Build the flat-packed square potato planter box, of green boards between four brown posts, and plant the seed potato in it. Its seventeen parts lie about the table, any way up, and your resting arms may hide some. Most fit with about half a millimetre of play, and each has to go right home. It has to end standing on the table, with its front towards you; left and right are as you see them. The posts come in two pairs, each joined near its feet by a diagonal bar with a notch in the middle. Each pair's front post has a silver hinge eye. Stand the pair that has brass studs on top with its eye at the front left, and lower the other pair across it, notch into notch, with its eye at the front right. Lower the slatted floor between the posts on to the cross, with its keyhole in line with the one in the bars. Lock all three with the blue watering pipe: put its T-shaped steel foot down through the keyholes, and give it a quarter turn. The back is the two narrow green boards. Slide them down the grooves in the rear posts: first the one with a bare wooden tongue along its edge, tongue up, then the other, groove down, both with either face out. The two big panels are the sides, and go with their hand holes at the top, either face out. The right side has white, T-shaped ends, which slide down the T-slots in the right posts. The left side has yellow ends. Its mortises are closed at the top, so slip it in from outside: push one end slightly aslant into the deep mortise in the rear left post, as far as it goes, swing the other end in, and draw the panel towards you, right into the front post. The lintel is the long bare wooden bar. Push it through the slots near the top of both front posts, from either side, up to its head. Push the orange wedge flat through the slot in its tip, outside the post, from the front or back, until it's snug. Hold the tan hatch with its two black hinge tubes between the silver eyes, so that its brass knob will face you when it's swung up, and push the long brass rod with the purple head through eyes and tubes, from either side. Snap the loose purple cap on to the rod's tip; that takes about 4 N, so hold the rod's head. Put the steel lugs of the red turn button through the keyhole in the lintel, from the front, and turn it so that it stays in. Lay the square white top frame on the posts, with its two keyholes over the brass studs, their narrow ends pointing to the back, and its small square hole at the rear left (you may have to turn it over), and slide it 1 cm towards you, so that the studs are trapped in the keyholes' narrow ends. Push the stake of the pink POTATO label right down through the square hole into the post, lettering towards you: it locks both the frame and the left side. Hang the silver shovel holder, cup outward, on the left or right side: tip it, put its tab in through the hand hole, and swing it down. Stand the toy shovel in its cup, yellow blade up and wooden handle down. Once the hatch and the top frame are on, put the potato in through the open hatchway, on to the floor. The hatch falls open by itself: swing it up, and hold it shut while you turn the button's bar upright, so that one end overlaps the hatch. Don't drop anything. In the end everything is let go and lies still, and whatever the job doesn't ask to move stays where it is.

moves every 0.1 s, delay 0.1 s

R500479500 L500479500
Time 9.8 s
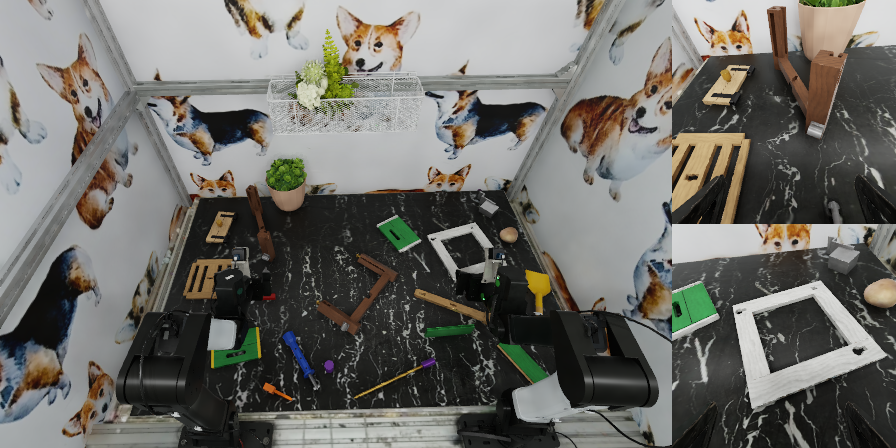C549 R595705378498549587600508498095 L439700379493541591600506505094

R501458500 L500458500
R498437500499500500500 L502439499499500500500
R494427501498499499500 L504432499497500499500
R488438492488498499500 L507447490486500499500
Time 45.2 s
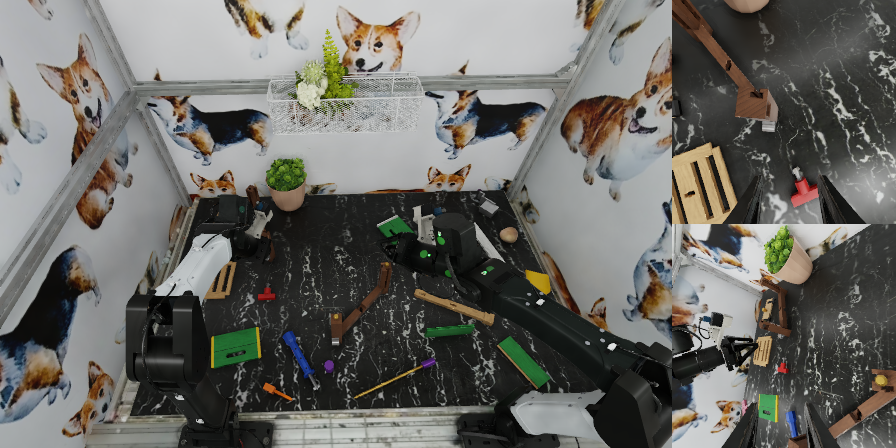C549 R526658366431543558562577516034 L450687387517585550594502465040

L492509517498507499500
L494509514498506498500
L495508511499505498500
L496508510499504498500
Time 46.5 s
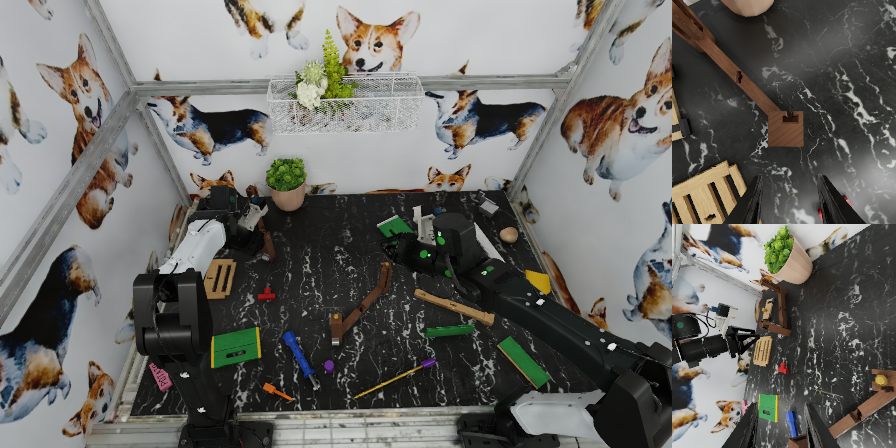C549 R526658366431543558562577516034 L444690394520586546590502457040

L501504504
L500503502
hold
hold
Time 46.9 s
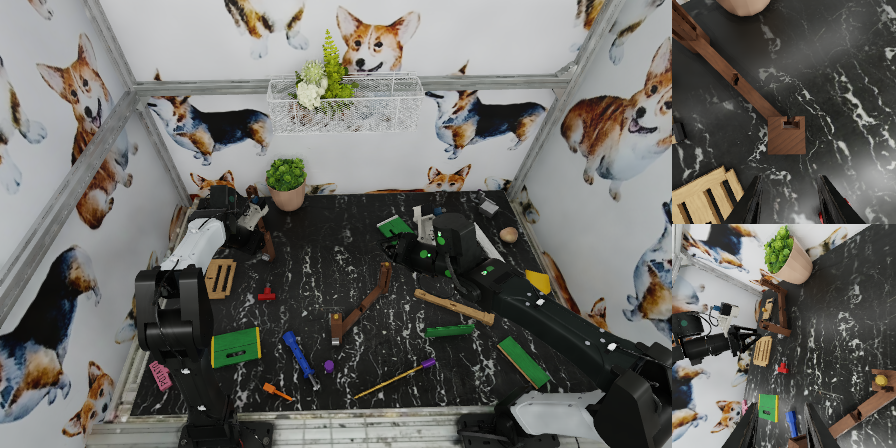C549 R526658366431543558562577516034 L444692395523586545590499456040

hold
hold
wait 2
L503513506
L506523512500500501500
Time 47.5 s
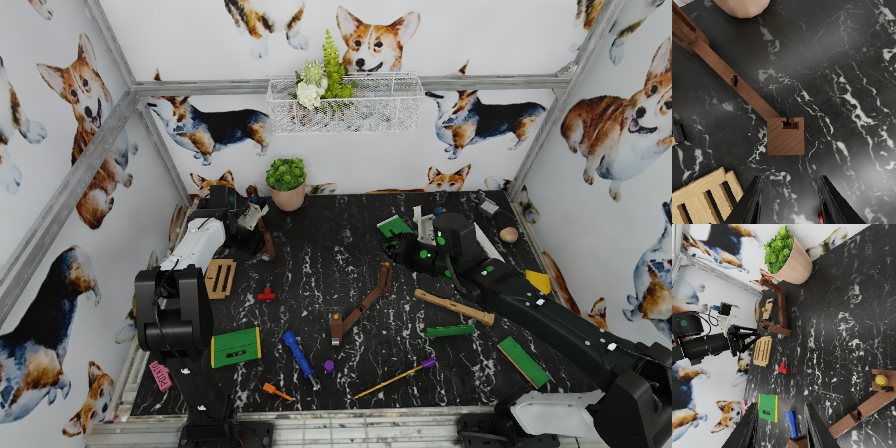C549 R526658366431543558562577516034 L445692395523586545590499456040

L506523512
L507522514
L507518514503499502500
L507515513503499502500
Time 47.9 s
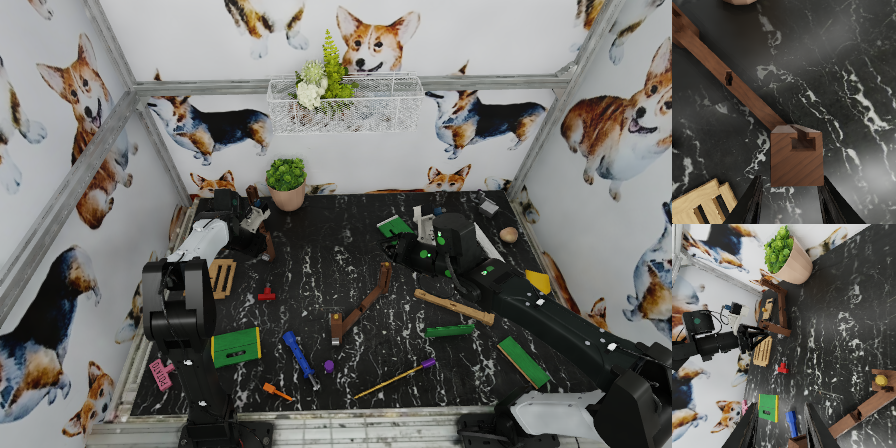C549 R526658366431543558562577516034 L445699398523587543590498456040

L507516511
L506515509
L505514508
L505510506
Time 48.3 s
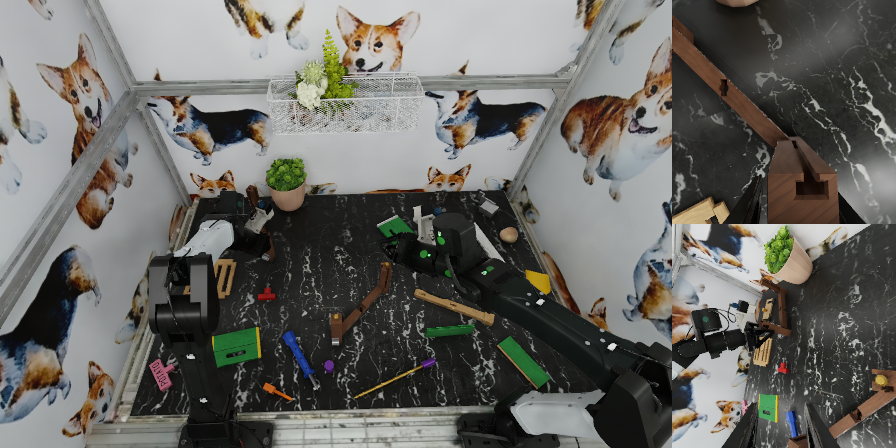C549 R526658366431543558562577516034 L446703401523587544590499456040

L505509505
L505509505
L505510506
L505512506
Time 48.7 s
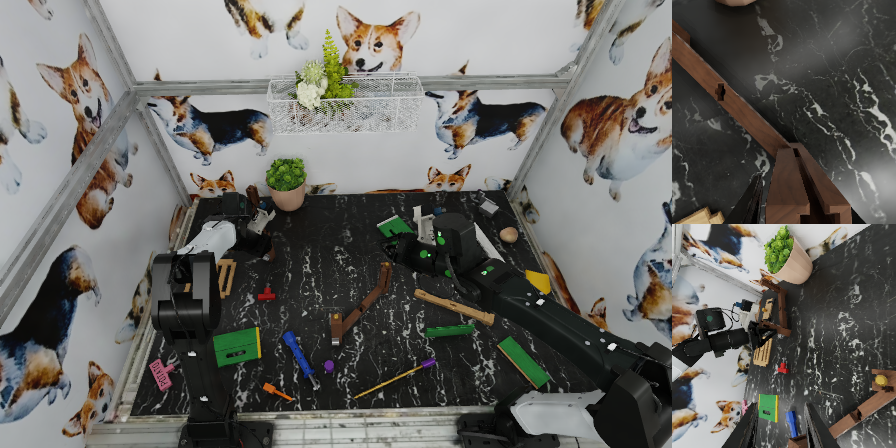C549 R526658366431543558562577516034 L446705402523586545590499456040

L505510505
L504506504
L504503504
L504502503
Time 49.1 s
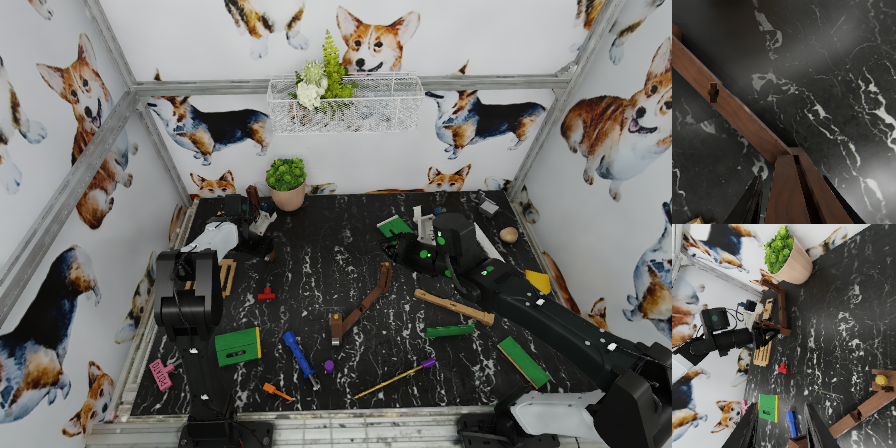C549 R526658366431543558562577516034 L447707403523587544590499456040

L504502503
L504502502
L503502502
L503502501
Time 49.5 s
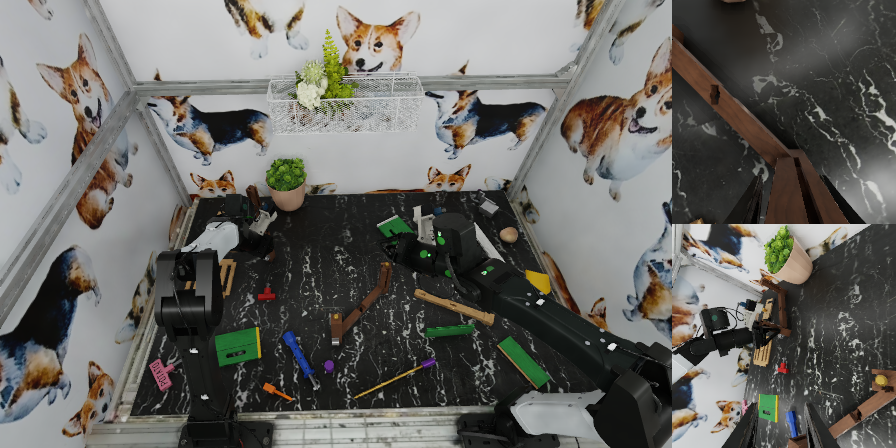C549 R526658366431543558562577516034 L447707404522586545590500456040

L501503500
L500503499
L499504498
L500504497
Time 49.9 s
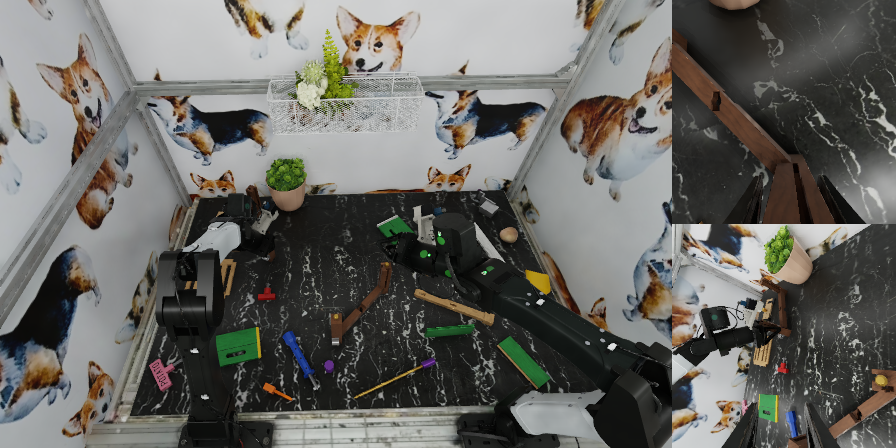C549 R526658366431543558562577516034 L448707405521586546590501457040

L500503497
L500502498
hold
hold
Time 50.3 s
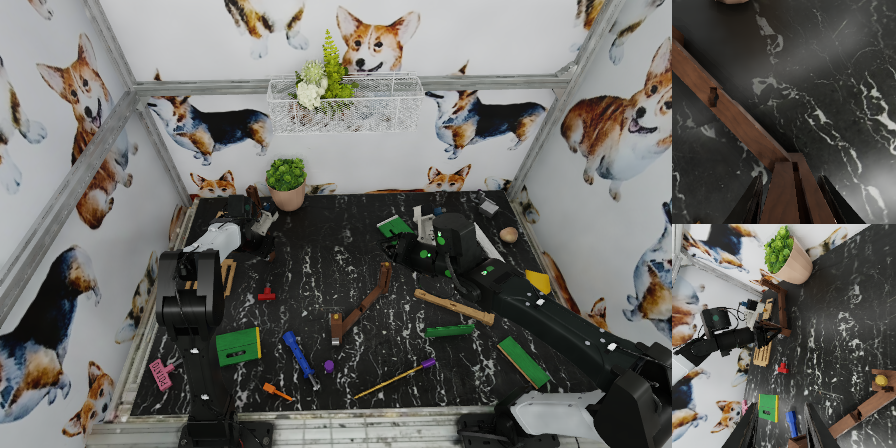C549 R526658366431543558562577516034 L448708404521586546590501457040

hold
L500500500500500500460
L500500500500500500460
L501497497498500499476
L501491497498501499475
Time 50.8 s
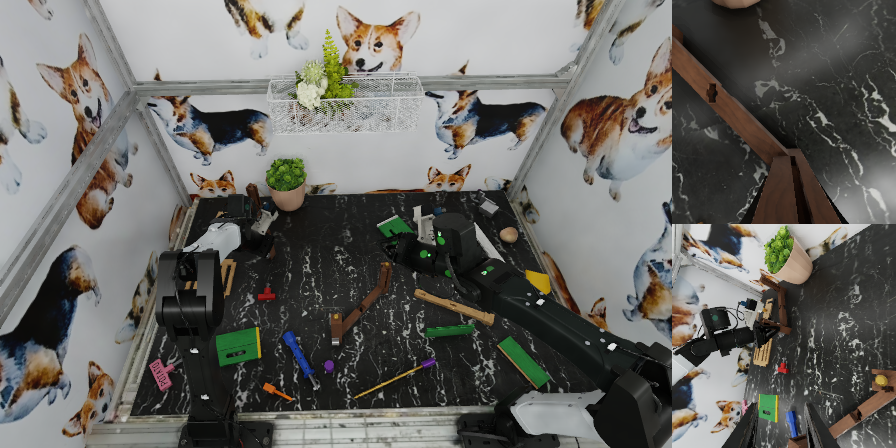C549 R526658366431543558562577516034 L448707405521586547590502457026

L500479497498500499475
L501467497
L501468499
L501472502
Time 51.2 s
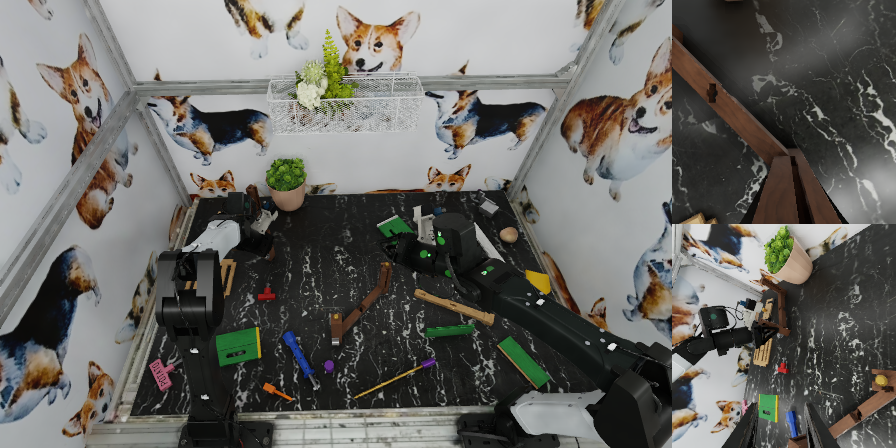C549 R526658366431543558562577516034 L448706403521588543590499457026

L501475504504501500490
L502476505505501500490
L501477505505501500490
L500477505505501499490
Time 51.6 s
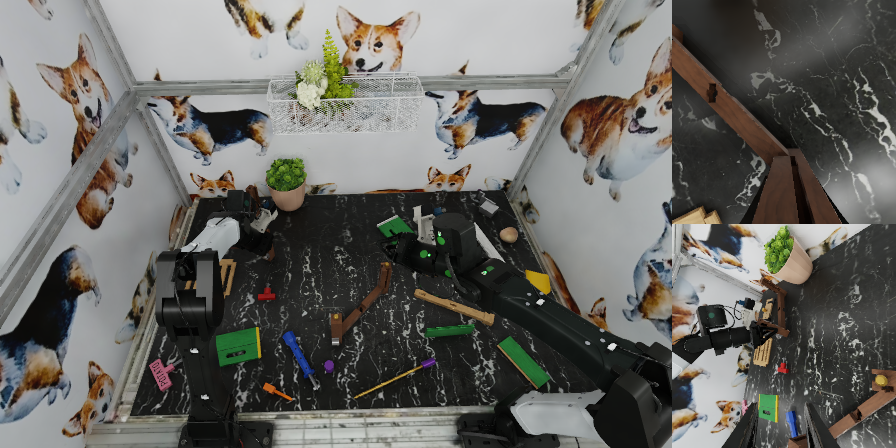C549 R526658366431543558562577516034 L448705402521589541590499457026

L500478505505501500490
L501479506506501499490
L502481507506501499490
L502487507505501499490
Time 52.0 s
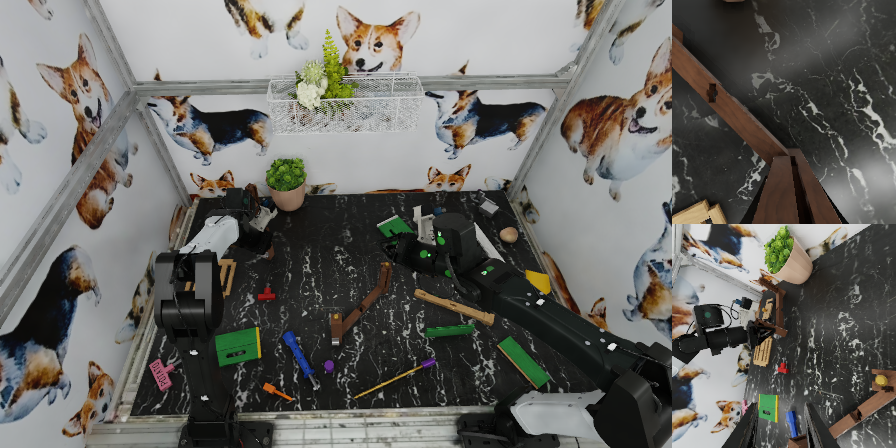C549 R526658366431543558562577516034 L448702402521588542590499457026

L502494506503501500490
L501500504
L500502502
L499502502
